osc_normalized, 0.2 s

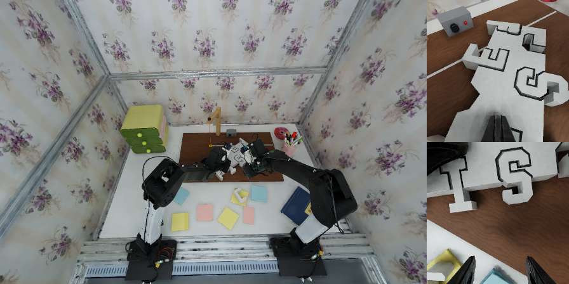R 335 -147 78, 33 19 -93, 50 -87 0, 53. L 424 -38 54, 66 -49 -57, -60 -80 0, 7. Camera -124 35 866, 64 0 -77, -2 -100 -2

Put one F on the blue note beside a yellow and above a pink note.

[0.137, -0.023, -0.001, 0.013, -0.023, 0.009, -0.12, 0.000, 0.000, 0.000, 0.000, 0.000, 0.000, 0.87]
